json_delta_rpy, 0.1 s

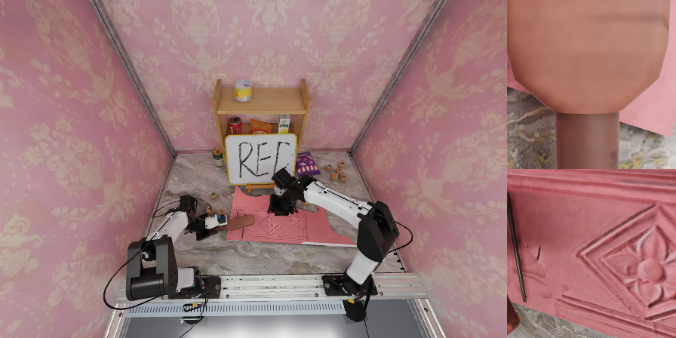R 265 -14 128, -1 41 -91, -9 -91 -41, 33. L 219 243 51, 12 -51 -85, -98 -19 -2, 24. Camera -92 69 894, 62 0 -79, -1 -100 -1

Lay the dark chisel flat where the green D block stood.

{"right": {"grip": 0.37}, "left": {"position": {"x": -11.5, "y": -3.1, "z": -1.7}, "rotation": {"roll": 2.6, "pitch": 1.5, "yaw": 0.3}, "grip": 0.00}}
